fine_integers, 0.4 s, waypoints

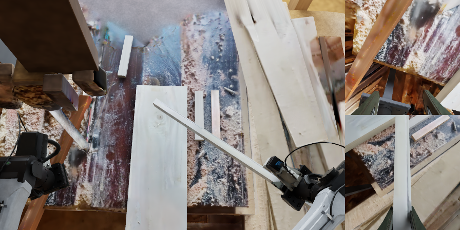R 265 -390 194, 35 39 -85, 81 -58 8, 21. L 246 247 149, 4 2 -100, 38 -93 0, 60. Camera 91 -101 1076, 38 1 -92, 3 -100 0
26510,-39047,19387,-25267,-13382,-7623,2118,24613,24720,14902,-30720,-6062,-606,6015

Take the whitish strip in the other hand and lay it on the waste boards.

35872,-49629,19617,-28527,-6627,-9534,0,26575,30442,10854,-31435,1052,199,6008
